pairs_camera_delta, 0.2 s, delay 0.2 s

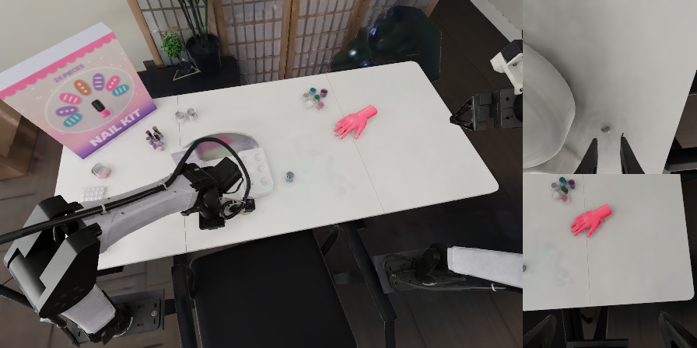R 443 -118 497, -7 -6 100, 99 -10 6, 92. L -131 129 710, 0 46 89, 14 88 -46, 19. Camera 724, 0 -43 -90

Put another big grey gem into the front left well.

R: position x=+0 y=+0 z=+0 | L: position x=-4 y=-2 z=+0 rotation rx=+1.3 ry=-0.6 rz=+0.2 grip=-1
